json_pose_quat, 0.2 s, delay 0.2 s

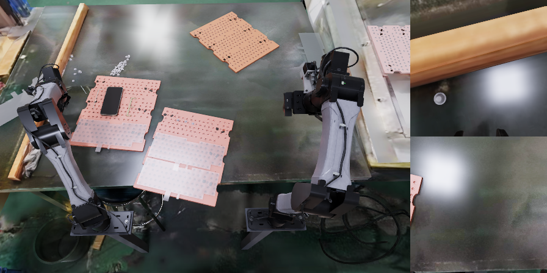R 273 -358 307, 47 -1 -88, -1 -100 0, 92. L 477 588 42, 19 54 -82, 96 -28 4, 25. Camera -194 -45 932, 51 -2 -86, -2 -100 1
{"right": {"position": [0.273, -0.358, 0.307], "rotation": [0.003, 0.971, -0.006, 0.240], "gripper": 0.092}, "left": {"position": [0.477, 0.588, 0.042], "rotation": [0.163, -0.761, -0.576, -0.250], "gripper": 0.025}}

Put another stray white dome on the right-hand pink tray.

{"left": {"position": [0.468, 0.597, 0.035], "rotation": [0.170, -0.759, -0.582, -0.237]}}
